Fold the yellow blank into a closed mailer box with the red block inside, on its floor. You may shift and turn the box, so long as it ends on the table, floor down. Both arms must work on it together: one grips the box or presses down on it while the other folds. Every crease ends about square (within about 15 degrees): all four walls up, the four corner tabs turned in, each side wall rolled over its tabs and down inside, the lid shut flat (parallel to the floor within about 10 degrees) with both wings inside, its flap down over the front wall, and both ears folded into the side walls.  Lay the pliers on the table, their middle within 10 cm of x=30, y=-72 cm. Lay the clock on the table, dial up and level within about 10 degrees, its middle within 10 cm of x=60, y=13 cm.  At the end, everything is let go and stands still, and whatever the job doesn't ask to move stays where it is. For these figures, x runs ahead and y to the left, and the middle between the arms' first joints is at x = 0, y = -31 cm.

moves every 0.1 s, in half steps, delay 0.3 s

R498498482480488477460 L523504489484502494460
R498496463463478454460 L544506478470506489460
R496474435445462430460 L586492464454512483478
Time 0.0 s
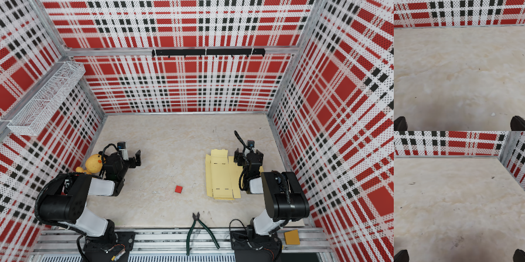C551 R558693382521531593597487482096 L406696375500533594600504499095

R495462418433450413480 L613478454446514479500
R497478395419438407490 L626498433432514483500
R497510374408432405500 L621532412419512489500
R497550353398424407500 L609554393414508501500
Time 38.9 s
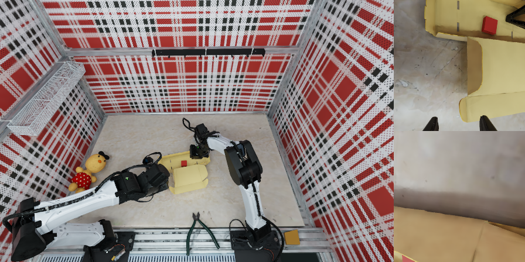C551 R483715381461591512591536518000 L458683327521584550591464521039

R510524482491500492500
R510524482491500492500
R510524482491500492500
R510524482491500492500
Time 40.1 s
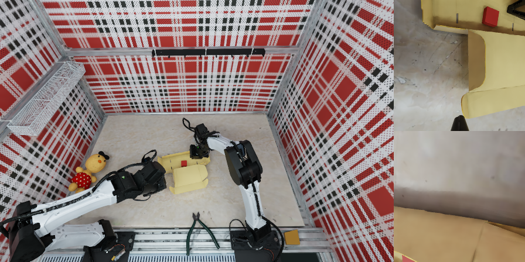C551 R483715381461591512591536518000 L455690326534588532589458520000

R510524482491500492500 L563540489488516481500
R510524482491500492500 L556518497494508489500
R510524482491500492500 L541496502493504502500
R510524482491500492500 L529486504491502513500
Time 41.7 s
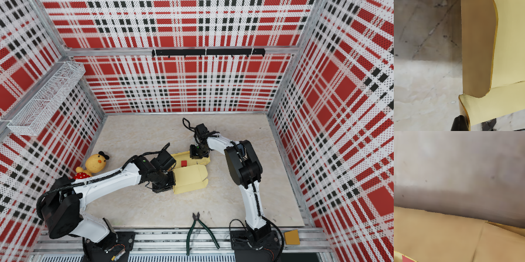C551 R483715381461591512591536518000 L466697327531595508593468519000

R510524482491500492500 L453526586497504503500
R510524482491500492500 L464556604495506514500
R510524482491500492500 L484570593494508513500
R510524482491500492500 L492566578495508509500
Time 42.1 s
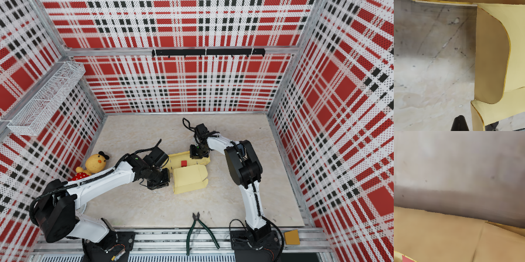C551 R483715381461591512591536518000 L457698336531594510592467521000

R510524482491500492500 L491536564499506501500
R510524482491500492500 L492514566499504499500
R510524482491500492500 L497502570
R510524482491500492500 L502500566
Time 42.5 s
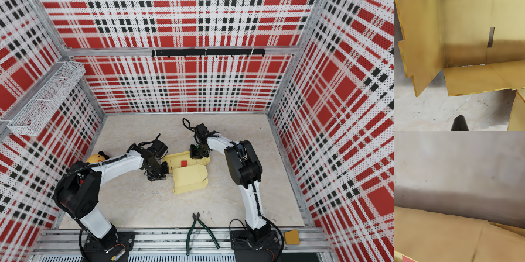C551 R483715381461591512591536518000 L454708345525597505594474521000

R510524482491500492500 L513504560
R510524482491500492500 L520506555493502499500
R510524482491500492500 L522506544493500499500
R510524482491500492500 L522506533494500498500
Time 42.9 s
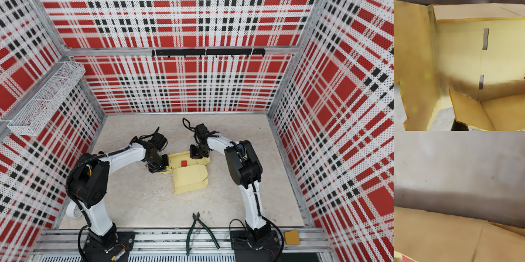C551 R483715381461591512591536518000 L455707359526596508594473520000

R510524482491500492500 L514508515493500499500
R510524482491500492500 L510508504493500499500
R510524482491500492500 L505494497493500499500
R510524482491500492500 L505478494493500499500
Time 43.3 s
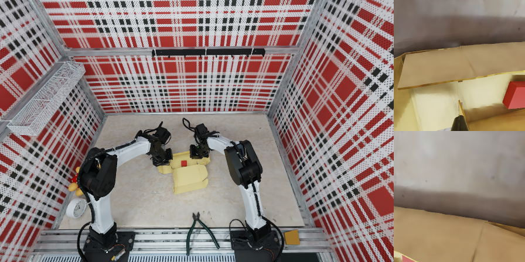C551 R483715381461591512591536518000 L457707364526596509594473520000

R510524482491500492500 L503444505500498497500
R510524482491500492500 L501416514507496495500
R510524482491500492500 L528440544522492487500
R510524482491500492500 L552470571536490481500
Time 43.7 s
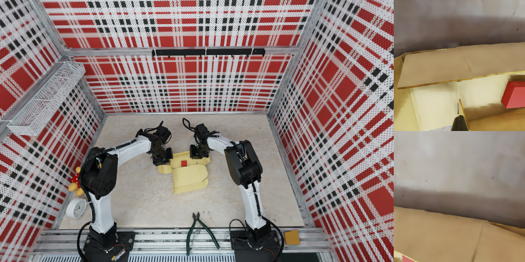C551 R483715381461591512591536518000 L457705364525596507594474520000

R510524482491500492500 L547524550525492484500
R510524482491500492500 L532566518511498491500
R510524482491500492500 L512562516
R510524482491500492500 L501542535496500499500
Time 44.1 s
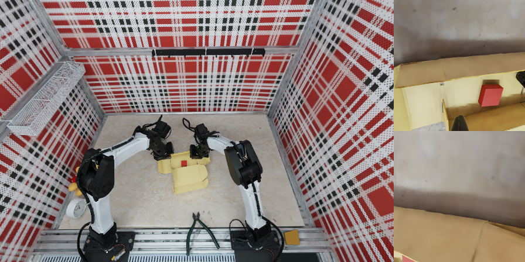C551 R483715381461591512591536518000 L461700372530593521592466519000

R510524482491500492500 L501518544
R510524482491500492500 L500504543
R510524482491500492500 L497504524
R510524482491500492500 L498512509494500498500
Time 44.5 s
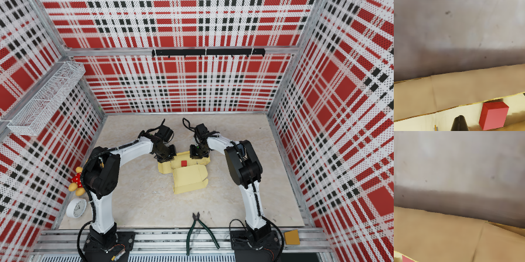C551 R483715381461591512591536518000 L462707374530593521592466520000

R510524482491500492500 L499502504494500498500
R510524482491500492500 L500490506497500497500
R510524482491500492500 L491468492492502500500
R510524482491500492500 L482450478489504503500
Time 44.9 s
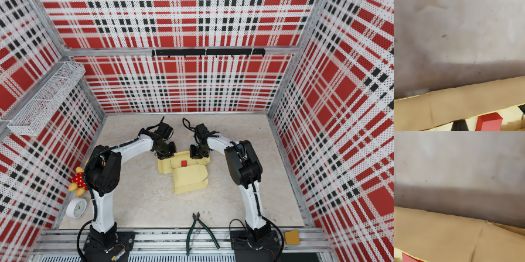C551 R483715381461591512591536518000 L462706376530593522592466520000

R510524482491500492500 L454436513492502506500
R510524482491500492500 L427428552496500507500
R510524482491500492500 L438440555
R510524482491500492500 L459478528
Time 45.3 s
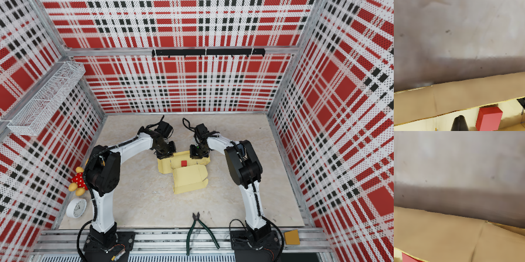C551 R483715381461591512591536518000 L459700376528594519593469520000

R510524482491500492500 L485524487486506506500
R510524482491500492500 L503534479485508505500
R510524482491500492500 L508526485489506501500
R510524482491500492500 L509522490492504500500
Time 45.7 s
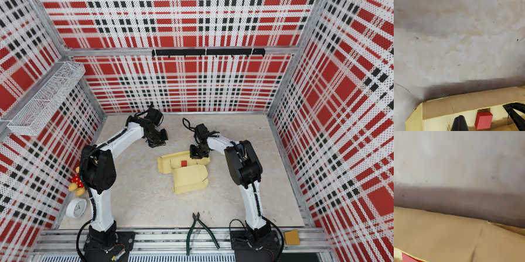C551 R483715381461591512591536518000 L451692384526594523593469522000

R510524482491500492500 L507516493493504499500
R510524482491500492500 L505508497
R510524482491500492500
R510524482491500492500 L503494503
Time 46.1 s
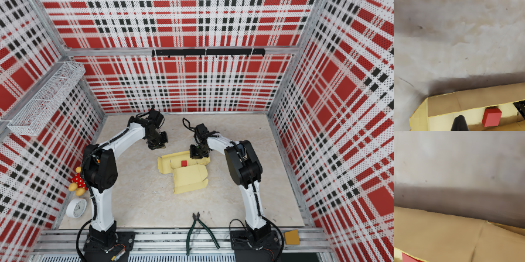C551 R483715381461591512591536518000 L451695382524595519593472521000

R510524482491500492500 L503494505
R510524482491500492500 L502494504
R510524482491500492500 L502496504
R510524482491500492500
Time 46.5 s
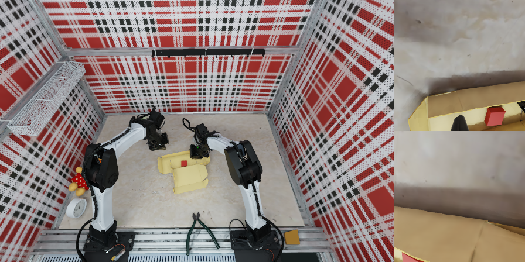C551 R483715381461591512591536518000 L451696382525595518594472521000

R510524482491500492500
R510524482491500492500
R510524482491500492500
R510524482491500492500
R510524482491500492500 L481524518503500503500
R510524482491500492500 L462550536506500505500
R510524482491500492500 L463566529507500504500
R510524482491500492500 L464576513507496504500
R510524482491500492500 L482558476503496503500
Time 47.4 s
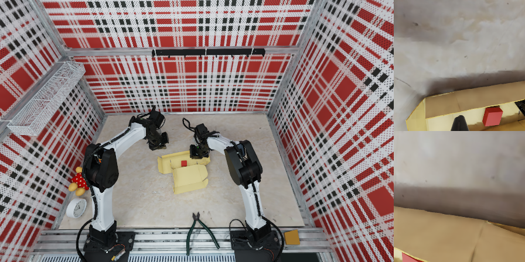C551 R483715381461591512591536518000 L451698384526595520594471519000

R510524482491500492500 L497530455
R510524482491500492500 L511502448506498500500
R510524482491500492500 L523474451508496500500
R510524482491500492500 L539468459510496498500
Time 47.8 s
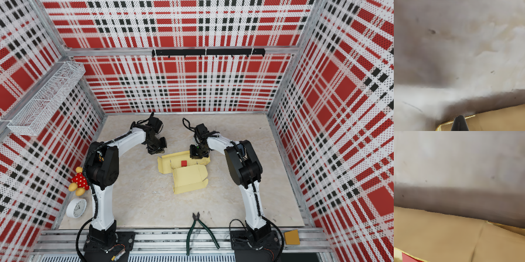C551 R483715381461591512591536518000 L447710381524596516594473521000

R510524482491500492500 L543482458506496500500
R510524482491500492500 L536498462
R510524482491500492500 L528504469500494503500
R510524482491500492500 L515494484501494501500
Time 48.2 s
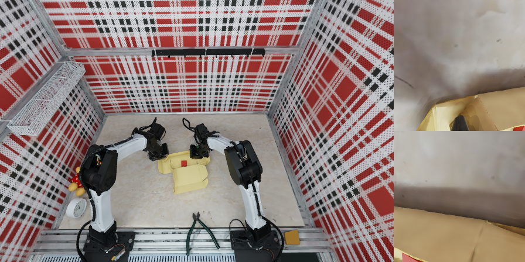C551 R483715381461591512591536518000 L452709373524595518594472519000

R510524482491500492500 L507486493503494503500
R510524482491500492500 L498470496504496501500
R510524482491500492500 L497454495506496500500
R510524482491500492500 L486420482
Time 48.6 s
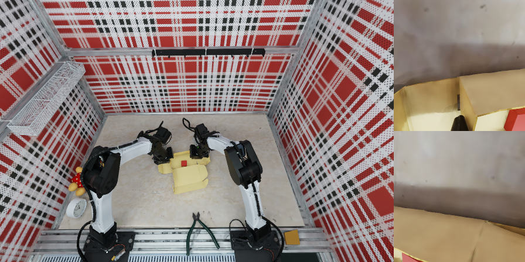C551 R483715381461591512591536518000 L457711369524596516594473520000

R510524482491500492500 L476390473505498497500
R510524482491500492500 L461372457511498491500
R510524482491500492500 L449374446516498485500
R510524482491500492500 L443416444511496488500
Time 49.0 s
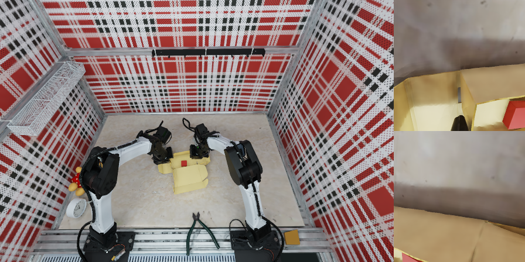C551 R483715381461591512591536518000 L456705367524596516594473520000

R510524482491500492500 L445460448502496494500
R510524482491500492500 L468494466
R510524482491500492500 L480510474494500500500
R510524482491500492500 L486504482
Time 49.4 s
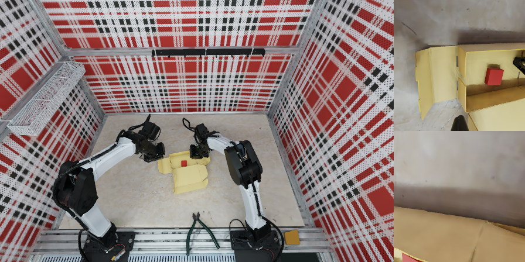C551 R483715381461591512591536518000 L450688362530592526592465519000

R510524482491500492500 L488500487
R510524482491500492500 L488498489
R510524482491500492500 L488498489
R510524482491500492500 L490496491
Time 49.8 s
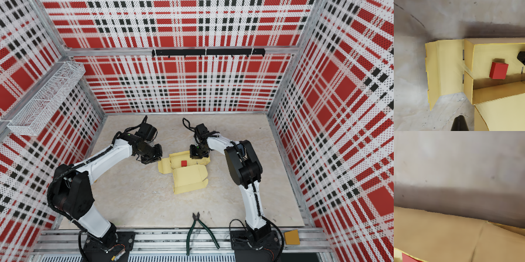C551 R483715381461591512591536518000 L449689360530592523592465519000

R510524482491500492500 L494494495
R510524482491500492500 L497494497
R510524482491500492500
R510524482491500492500
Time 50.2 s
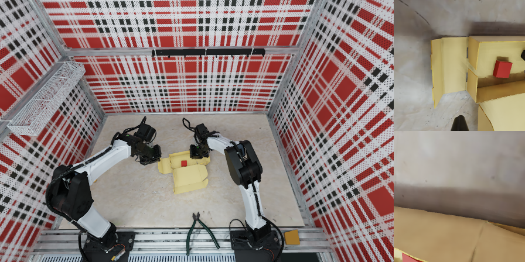C551 R483715381461591512591536518000 L447689359530593523592465520000

R510524482491500492500
R510524482491500492500
R510524482491500492500
R510524482491500492500 L497504519512500492536
R510524482491500492500 L492508536526500486536
R510524482491500492500 L478538542529496483524
R510524482491500492500 L473558548530494481500
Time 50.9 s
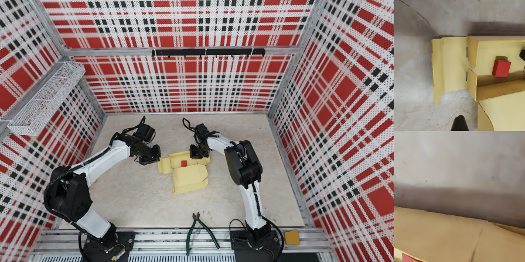C551 R483715381461591512591536518000 L446690359531592524591464520023

R510524482491500492500 L493568542522496487500
R510524482491500492500 L515566535515498492500
R510524482491500492500 L532550531511502494500
R510524482491500492500 L529550518503502497500
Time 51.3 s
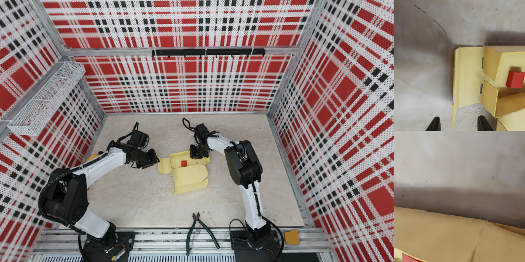C551 R483715381461591512591536518000 L440701360534589532588458522036

R510524482491500492500 L525536508
R510524482491500492500 L520520507
R510524482491500492500 L516512509
R510524482491500492500 L513512506
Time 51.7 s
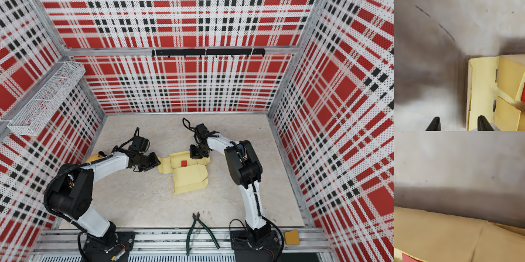C551 R483715381461591512591536518000 L442707362535588533588457520036

R510524482491500492500 L512512505
R510524482491500492500 L513512503
R510524482491500492500 L510512504
R510524482491500492500 L506508502
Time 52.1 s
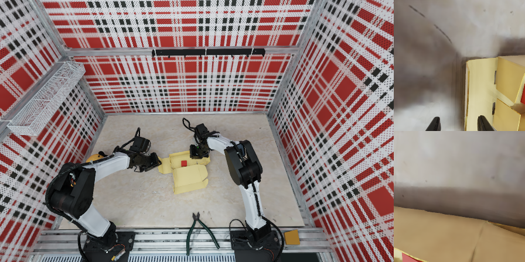C551 R483715381461591512591536518000 L443707362536587534588457519036

R510524482491500492500 L502502504
R510524482491500492500 L500498503
R510524482491500492500
R510524482491500492500
